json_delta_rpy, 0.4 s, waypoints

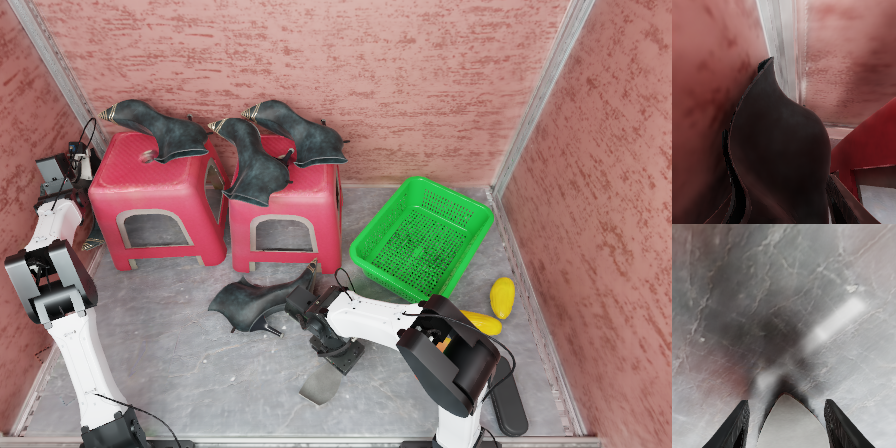R 197 -87 23, 3 -10 -99, -66 -75 5, 52. L 633 571 137, 83 21 -51, 18 -98 -11, 54. Camera -121 -69 891, 63 -1 -78, 0 -100 1

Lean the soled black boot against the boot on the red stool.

{"right": {"position": {"x": 0.0, "y": 0.1, "z": 0.0}}, "left": {"position": {"x": -0.1, "y": 2.1, "z": -12.6}, "rotation": {"roll": 0.2, "pitch": 1.1, "yaw": 0.8}}}
